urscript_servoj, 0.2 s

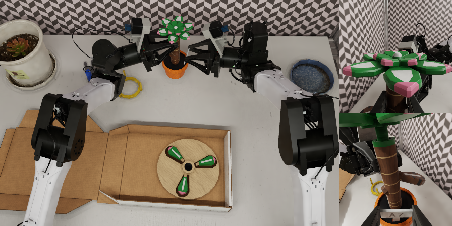R joints 9 140 104 15 -66 -13, 560 -60 136, 24 96 -15, 96 -25 -11, 41. L joints -16 154 114 65 60 -22, 563 -7 181, 20 -96 21, -98 -20 2, 26. Camera -1 -5 851, 46 1 -89, 1 -100 0
servoj([0.1572, 2.4410, 1.8211, 0.2648, -1.1439, -0.2297]) # right
rq_move(144) # right
servoj([-0.2730, 2.6852, 1.9853, 1.1333, 1.0523, -0.3888]) # left
rq_move(184) # left

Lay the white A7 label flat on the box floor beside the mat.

servoj([0.1478, 2.3750, 1.8497, 0.1906, -1.1533, -0.2383]) # right
rq_move(175) # right
servoj([-0.2756, 2.6875, 1.9891, 1.1346, 1.0553, -0.3935]) # left
rq_move(223) # left
